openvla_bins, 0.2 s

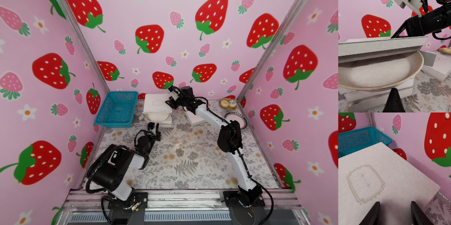R -3 -87 864, -72 -16 68, 60 -62 50, 45. L -74 83 773, 31 -72 62, 95 24 -21, 0. Camera 798, 0 -64 -77

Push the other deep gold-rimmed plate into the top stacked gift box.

128 128 128 128 128 128 123 128 120 140 132 128 127 0
